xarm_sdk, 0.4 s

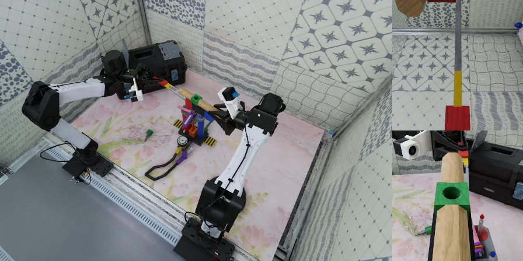R 304 -131 352, 9 96 -27, 100 -10 -1, 24. L 347 139 309, 36 -93 0, 0 0 -100, 14. Camera -131 -339 964, 46 30 -84, 54 -84 0
right.set_servo_cartesian([303.7, -130.8, 351.7, -178.4, -74.1, 82.9])
right.set_gripper_position(225)
left.set_servo_cartesian([347.5, 139.2, 308.9, -89.7, 0.1, -159.2])
left.set_gripper_position(128)

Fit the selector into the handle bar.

right.set_servo_cartesian([309.7, -135.8, 345.0, -179.8, -71.6, 82.5])
right.set_gripper_position(0)
left.set_servo_cartesian([345.6, 136.8, 312.8, -89.7, 0.1, -158.5])
left.set_gripper_position(0)
